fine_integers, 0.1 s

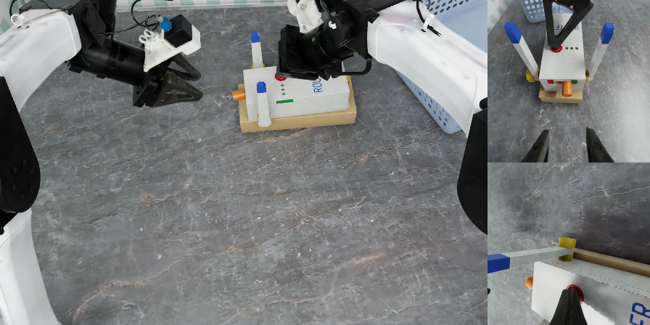R 496 23 107, 27 55 -79, 23 -83 -50, 0. L 453 169 122, 11 -78 -62, -99 -14 0, 35. Camera -1 5 713, 47 11 -88, 6 -99 -9
49633,2286,10717,-25314,-1926,-4455,0,45320,16862,12172,18173,-15790,8762,3537

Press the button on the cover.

49541,2309,9884,-25379,-2025,-4326,0,45322,16862,12166,18183,-15784,8761,3578
